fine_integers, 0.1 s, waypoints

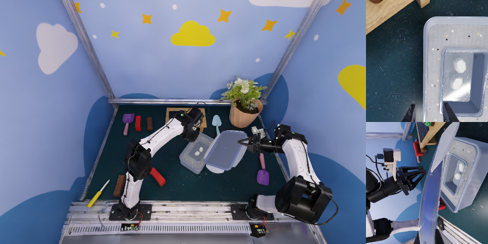R 265 -240 245, 36 84 -40, -17 -36 -92, 7. L 354 2 155, 28 -19 -94, -56 -83 0, 26. Camera -121 65 880, 63 -2 -78, -1 -100 2
26512,-23959,24462,-19466,4143,-2460,717,35394,156,15504,28663,-8818,4944,2574

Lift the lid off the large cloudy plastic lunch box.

25494,-26953,21462,-19597,3873,-1915,96,35387,130,15553,28684,-8849,4925,2594
